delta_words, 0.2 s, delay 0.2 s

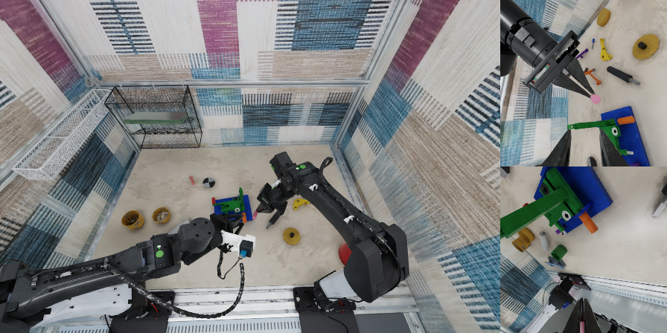R 24 617 299, -59 81 -7, 72 48 -50, 3. L -37 565 236, 66 43 61, -2 83 -55, 27. Camera 794, -1 78 62, 100 1 0

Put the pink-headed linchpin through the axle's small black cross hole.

R left 8 up 18 away 2 tipaway 1 cw 2 tipleft 2 close 3 L open 1
